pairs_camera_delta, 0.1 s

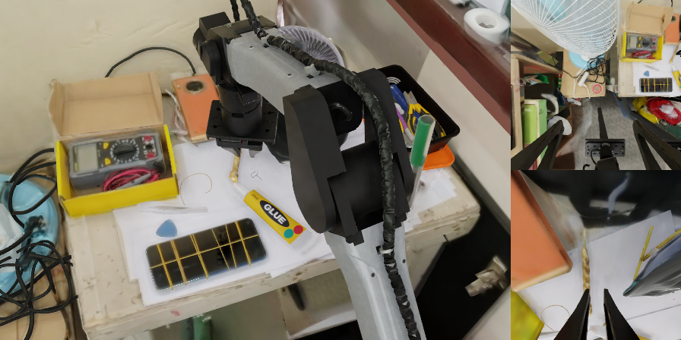R -16 -31 859, 4 48 88, 99 8 -9, 20. L -338 61 452, -14 21 97, 95 -25 20, 93. Camera 688, 1 -61 -79

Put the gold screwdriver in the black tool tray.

R: position x=-8 y=-8 z=-10 rotation rx=+2.2 ry=-1.0 rz=+1.2 grip=+1 | L: position x=+0 y=+0 z=+0
